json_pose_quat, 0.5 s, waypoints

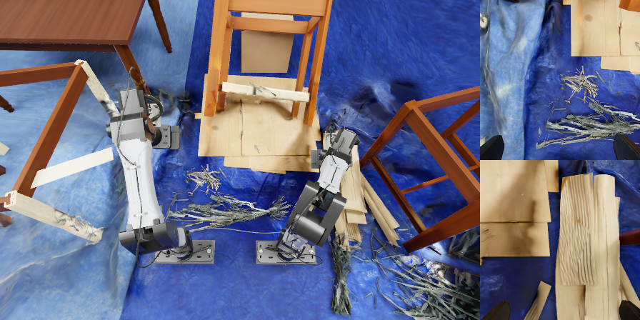R 325 -355 207, 52 -23 -82, -7 -97 23, 92. L 276 228 399, 47 1 -88, 1 -100 0, 92. Camera -180 -21 1079, 49 1 -87, 1 -100 0
{"right": {"position": [0.325, -0.355, 0.207], "rotation": [0.122, 0.954, -0.001, 0.272], "gripper": 0.092}, "left": {"position": [0.276, 0.228, 0.399], "rotation": [0.003, -0.970, -0.006, -0.242], "gripper": 0.092}}

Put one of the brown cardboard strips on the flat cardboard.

{"right": {"position": [0.417, -0.424, 0.085], "rotation": [0.190, 0.947, 0.021, 0.260]}}
